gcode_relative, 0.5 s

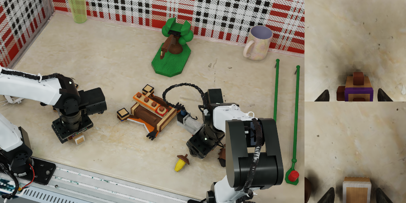R 206 -204 18, 12 23 -97, 88 -47 0, 53. L 145 196 28, 16 19 -97, 78 -62 1, 65. Camera -397 -216 952, 62 17 -77, 27 -96 0

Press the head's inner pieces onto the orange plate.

T1 G91 G1 X0.3 Y-0.2 Z-0.6 A0.0 B0.0 C0.0 S53.4
T2 G91 G1 X0.0 Y0.3 Z-0.1 A0.1 B0.0 C-0.2 S65.2
